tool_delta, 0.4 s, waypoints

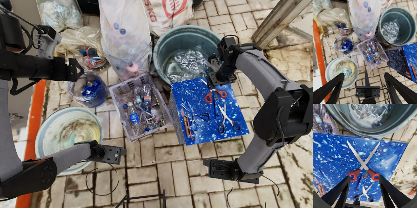R 254 661 302, 0 100 0, 96 0 29, 67. L -325 416 258, 7 89 46, 99 -3 -10, 92. Camera 713, -5 95 30, 100 6 0

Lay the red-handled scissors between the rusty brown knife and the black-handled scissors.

R499497545501500500500 L500500500
